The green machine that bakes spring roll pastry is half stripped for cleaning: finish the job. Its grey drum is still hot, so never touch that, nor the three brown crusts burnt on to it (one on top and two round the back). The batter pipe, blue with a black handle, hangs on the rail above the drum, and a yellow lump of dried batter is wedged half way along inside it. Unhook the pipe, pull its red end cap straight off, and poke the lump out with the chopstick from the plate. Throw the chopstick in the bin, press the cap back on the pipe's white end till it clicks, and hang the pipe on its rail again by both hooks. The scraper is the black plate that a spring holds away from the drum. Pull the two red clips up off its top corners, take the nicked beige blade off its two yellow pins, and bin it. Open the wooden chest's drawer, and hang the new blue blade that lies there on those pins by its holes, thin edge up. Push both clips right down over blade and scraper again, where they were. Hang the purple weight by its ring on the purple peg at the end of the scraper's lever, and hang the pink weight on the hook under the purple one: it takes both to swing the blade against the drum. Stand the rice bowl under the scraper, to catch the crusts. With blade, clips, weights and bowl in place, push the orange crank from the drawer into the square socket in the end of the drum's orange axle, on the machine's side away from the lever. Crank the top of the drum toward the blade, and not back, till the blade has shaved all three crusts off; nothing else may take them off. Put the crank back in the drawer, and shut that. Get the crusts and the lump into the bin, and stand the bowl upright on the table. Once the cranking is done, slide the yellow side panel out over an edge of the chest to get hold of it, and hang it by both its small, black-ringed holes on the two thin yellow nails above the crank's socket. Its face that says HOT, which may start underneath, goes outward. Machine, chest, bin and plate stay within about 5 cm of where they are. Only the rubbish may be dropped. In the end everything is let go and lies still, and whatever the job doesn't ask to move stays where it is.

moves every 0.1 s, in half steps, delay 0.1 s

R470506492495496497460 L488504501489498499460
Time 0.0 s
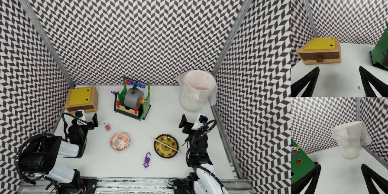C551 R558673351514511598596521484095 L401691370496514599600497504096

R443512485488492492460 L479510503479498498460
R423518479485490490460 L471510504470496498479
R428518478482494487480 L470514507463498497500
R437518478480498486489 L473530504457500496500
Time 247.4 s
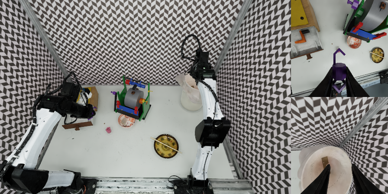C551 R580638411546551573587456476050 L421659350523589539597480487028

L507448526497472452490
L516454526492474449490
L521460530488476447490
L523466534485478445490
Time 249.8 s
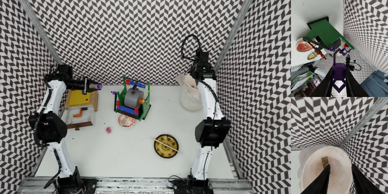C551 R580638411546551573587456476050 L427656395584545530510433574028

L520544528487506485490
L524542528489508486490
L526546533489510486490
L523538525491508487490
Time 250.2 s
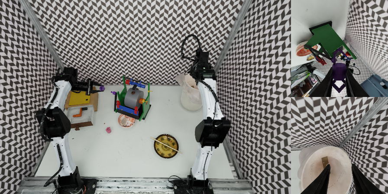C551 R580638411546551573587456476050 L428666401585546527509438578028

L522542518487508487490
L521534511487508487490
L520522510489508486490
L530516493489506486490
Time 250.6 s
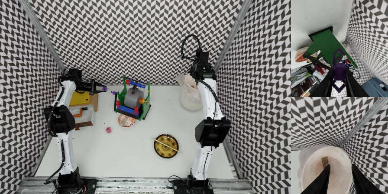C551 R580638411546551573587456476050 L429674407585546525509440580028

L538506479491506487490
L545496473493506487490
L536470478501506489490
L531446482508504488490
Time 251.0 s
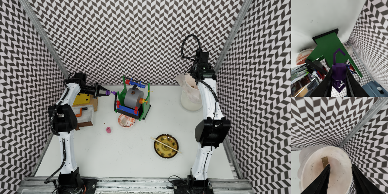C551 R580638411546551573587456476050 L432683406586547519509447585028

L524440483510502489490
L524448479507502490490
L529456479505504489490
L530464479504504491490
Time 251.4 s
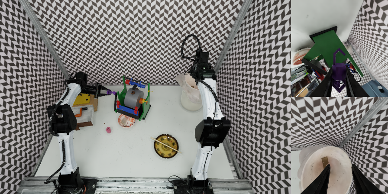C551 R580638411546551573587456476050 L434681405586546521509445583028

L526464479503504490490
L520462483504504491490
L514458485504504491490
L510458485504504491490
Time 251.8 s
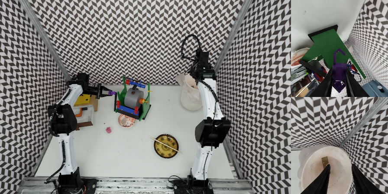C551 R580638411546551573587456476050 L437682405587545521509445583028

L511458483504504493490
L511458483504504493490
L511462483502504492490
L510472485502504492490
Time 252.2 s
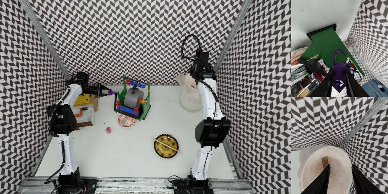C551 R580638411546551573587456476050 L437679404587545522509443582028

L507490490498502495490
L504504496
L501510498
L500508500
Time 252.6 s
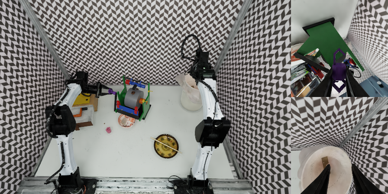C551 R580638411546551573587456476050 L438676403588542521508443582028

L499508502
L499504502
L498502504
L498502504
L476502512
L453500521
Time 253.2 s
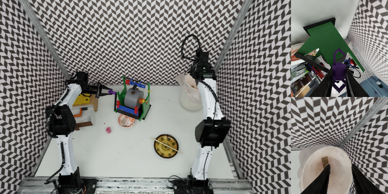C551 R580638411546551573587456476050 L438676402588542520508443582028

L452458516513500502490
L453432501521498502490
L466404478528500503490
L482370469537500503490
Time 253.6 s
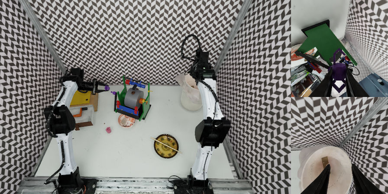C551 R580638411546551573587456476050 L432670405588541524507438578028

L489336463547500504490
L491320464554500505490
L489338463555502510490
L485362468555502516490
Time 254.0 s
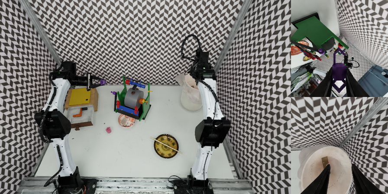C551 R580638411546551573587456476050 L432648400587537532509424565028

L480408463547502526490
L478442460546502534490
L477474457542500541490
L474490458543500548490
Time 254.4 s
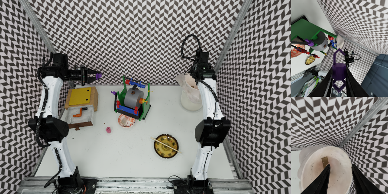C551 R580638411546551573587456476050 L431631393585537538519412543028

L473506460541500552490
L473518464542500555490
L473528469538502557490
L474530471540504558490
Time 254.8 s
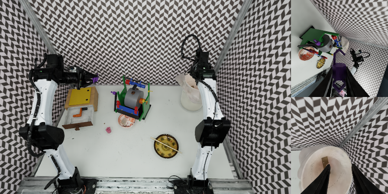C551 R580638411546551573587456476050 L429631385578546542535412530028

L476526477542508559490
L475530474539508560490
L473526478541510561490
L472524479540510563490
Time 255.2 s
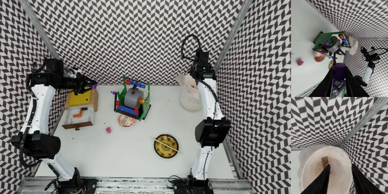C551 R580638411546551573587456476050 L427635378569557545556419516028

L474516494532506547490
L474514498530506547490
L474514503528506543490
L476516499526506542490
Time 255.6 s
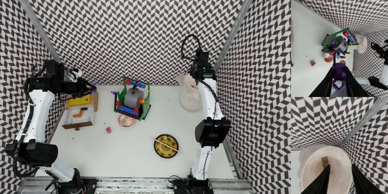C551 R580638411546551573587456476050 L426638373560564548572430504028

L478510504521504533490
L477504506522504531490
L479504507521504530490
L480508504521504530490
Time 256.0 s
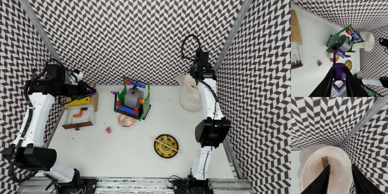C551 R580638411546551573587456476050 L425640371554568550579439496028

L481506502521504530490
L479504503521504530490
L479500510518502527490
L481498515516500521490
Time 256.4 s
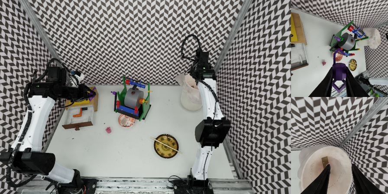C551 R580638411546551573587456476050 L425641368550571550584447491028

L482498518513498515490
L482498518512496513490
L484498519512496513490
L484498519512496513490
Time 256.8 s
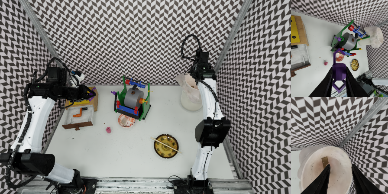C551 R580638411546551573587456476050 L424642368548571551586450489028

L487496516509496509490
L490494511508498506490
L496496504
hold
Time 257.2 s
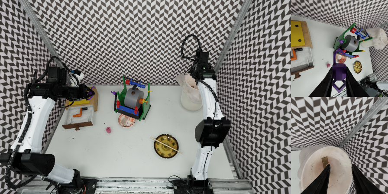C551 R580638411546551573587456476050 L423641370544571555588455488028

hold
hold
L498510486503506513490
L496516473508512529490
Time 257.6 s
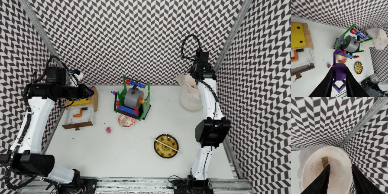C551 R580638411546551573587456476050 L422641370543571556589456488028

L494522463513516540490
L488518461517518547490
L483520462515518550490
L479520470514518552490
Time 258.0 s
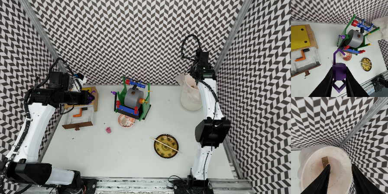C551 R580638411546551573587456476050 L423644363535575556594473477028

L480528472512518553490
L479532471511518555490
L477538470508518555490
L475540474506518555490
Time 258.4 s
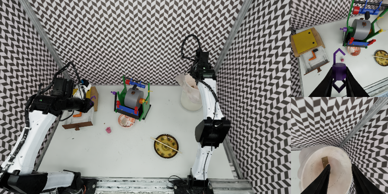C551 R580638411546551573587456476050 L422649356522579557593501464028

L477552479502516555490
L477562484496516556490
L480578495487512547490
L482584504481508542490
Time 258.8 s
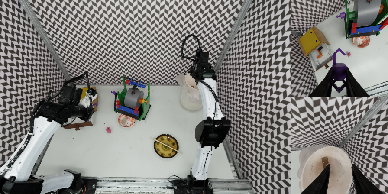C551 R580638411546551573587456476050 L421656352510583555586520454028

L483582512479502532490
L489590517473500527490
L493596519469498522490
L495598520468498520490
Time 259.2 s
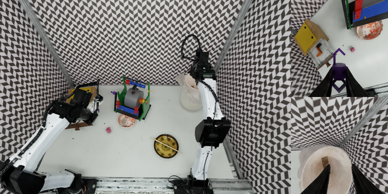C551 R580638411546551573587456476050 L420669353499589546581528448028

L495574511475498514490
L494574508473498513490
L494578508470496514490
L493596510465496516490
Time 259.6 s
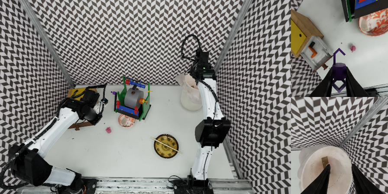C551 R580638411546551573587456476050 L421680355494594534579525444028

L492576507470496514490
L490568506473496513490
L491562504475496514490
L492566507473496513490
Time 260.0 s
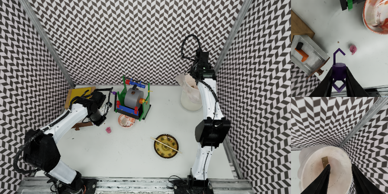C551 R580638411546551573587456476050 L421693357489597521578521441028

L492562507473496513490
L489540504481496511490
L491526496487496509490
L491522487492496507490
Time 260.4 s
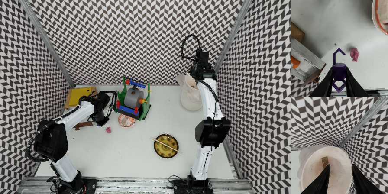C551 R580638411546551573587456476050 L422701359486598512577519439028

L489520486492496507490
L487526480489496508490
L488528474488496510490
L489530472488496510490
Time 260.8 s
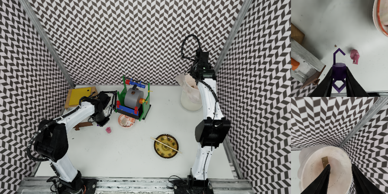C551 R580638411546551573587456476050 L422703359486598514577519439028

L490530470489496508490
L491528473489496508490
L489524477489494508490
L490518479490494506490
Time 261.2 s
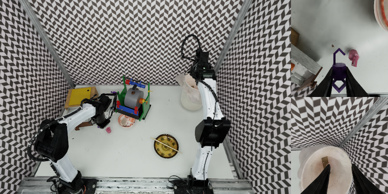C551 R580638411546551573587456476050 L423706358486598513576519438028

L487514480490494506490
L487514478489494508490
L487512478489494508490
L487512478489494508490
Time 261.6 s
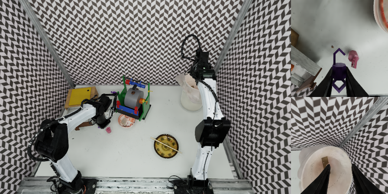C551 R580638411546551573587456476050 L423706358486598514577519439028

L487512478489494508490
L487512478489496508490
L489510481490496506490
L492510485491498504490
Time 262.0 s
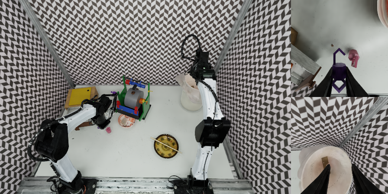C551 R580638411546551573587456476050 L422707357484598512578520440028

L494508490494500504490
L497504496
hold
hold
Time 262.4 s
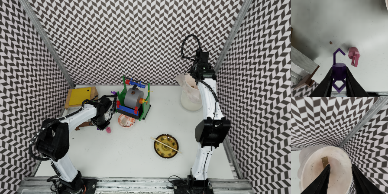C551 R580638411546551573587456476050 L421708355482598508578519440028

hold
hold
L506500492501484498490
L510500480501468498490
L515498470501454498490
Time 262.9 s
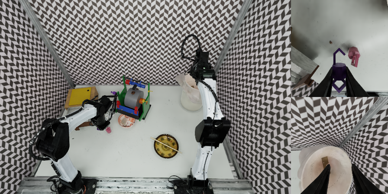C551 R580638411546551573587456476050 L422708354482598508580519444028

L514500462498446499490
L508500470498456499490
L501498480498470499490
L503498486499482497490
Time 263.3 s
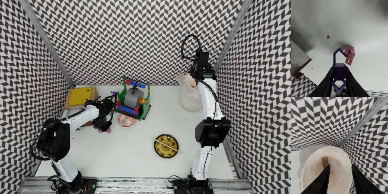C551 R580638411546551573587456476050 L423708351481598505589520459028

L504500487499490497490
L511500483499494497490
L513500479
L516496477
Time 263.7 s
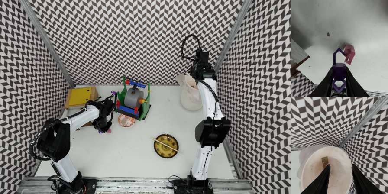C551 R580638411546551573587456476050 L424708349480598503591520463028

L513492478
L513488479
L511486479
L507486481
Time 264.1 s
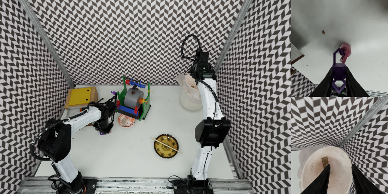C551 R580638411546551573587456476050 L426709347479598503591520463028

L505486485
L504484488
L503482490
L503472490
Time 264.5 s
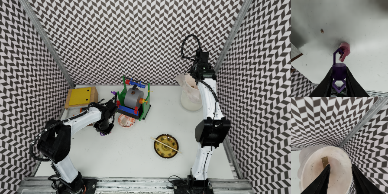C551 R580638411546551573587456476050 L426709346479598503591520463028

L501462489
L503446490
L504430496503498495490
L506410501506498492490
L506394501507496490490
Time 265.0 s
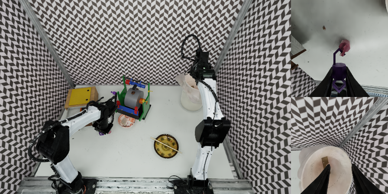C551 R580638411546551573587456476050 L426705345478598501591521463028

L506378505516490481490
L505364512525482472490
L504362515533478465490
L502362519537474462490
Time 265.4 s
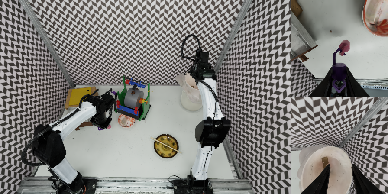C551 R580638411546551573587456476050 L427690347485599508593517467028

L503366521539474459490
L507368526539476457490
L510372534539476454490
L512372539539476450490
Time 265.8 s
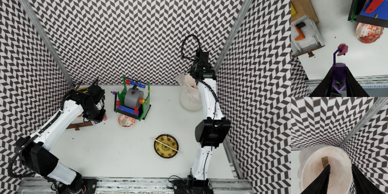C551 R580638411546551573587456476050 L427673350499598522598506481028

L513402531530482462490
L514432521523490471490
L514452512517496479490
L513460511517498484490
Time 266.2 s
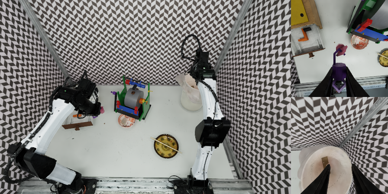C551 R580638411546551573587456476050 L426664353508595530599495490028

L513460511516500486490
L510458512518500487490
L509460513517500488490
L506466514515498492490
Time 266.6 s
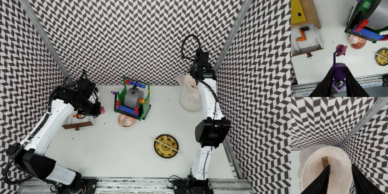C551 R580638411546551573587456476050 L427662353511594531599492490028

L504480513512500495490
L502494510
L501504507
L499506502
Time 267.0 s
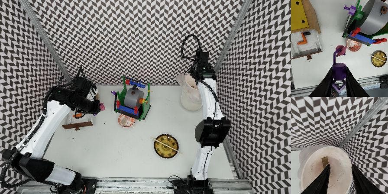C551 R580638411546551573587456476050 L428658355514592537599489490028

L500508500
L500508500
L500508500
L498508499
L499508497
L499508497
L498506499
hold
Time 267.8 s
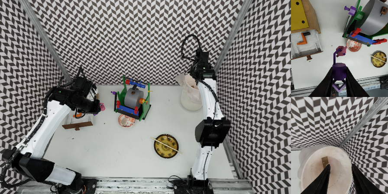C551 R580638411546551573587456476050 L428658355514592537599489490028

hold
L501482516500492487490
L504462533503484472490
L504448549505478460490
L512442555504474453490
